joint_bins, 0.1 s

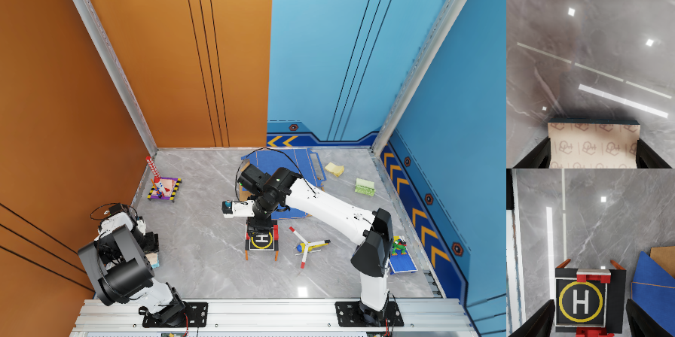R joints 54 111 111 -72 -12 -35, 225 63 181, 1 34 -94, 100 1 1, 72. L joints 36 88 48 -50 -2 18, 189 453 20, -1 3 -100, 32 -95 -3, 75. Camera -135 49 875, 65 1 -76, 0 -100 -1

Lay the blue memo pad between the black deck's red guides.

128 128 128 128 128 128 198 128 126 129 126 128 128 199
